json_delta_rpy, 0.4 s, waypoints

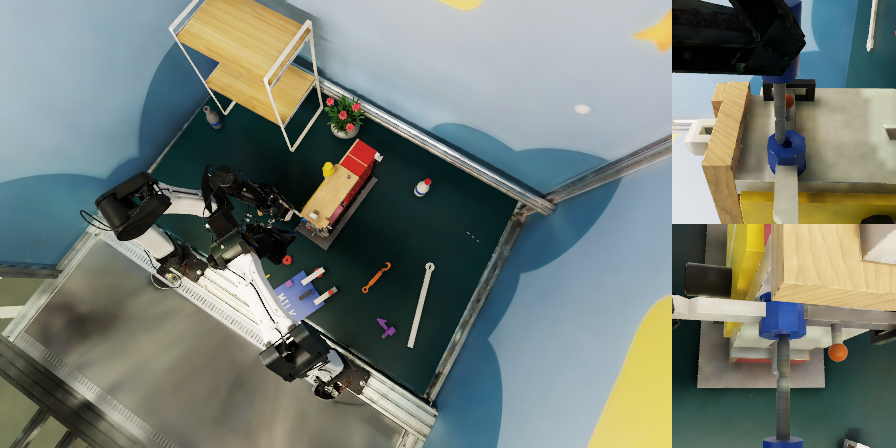R 237 3 170, 59 -25 -77, -7 -96 26, 13. L 307 51 158, 19 -98 1, -1 -1 -100, 10. Camera 183 -180 1007, 18 11 -98, 53 -84 1

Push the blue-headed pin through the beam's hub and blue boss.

{"right": {"position": {"x": -1.8, "y": -0.1, "z": -1.0}, "rotation": {"roll": 0.2, "pitch": 0.7, "yaw": -0.2}, "grip": 0.00}, "left": {"position": {"x": -0.6, "y": -0.1, "z": -0.3}, "rotation": {"roll": 0.2, "pitch": -0.1, "yaw": 0.2}, "grip": 0.00}}
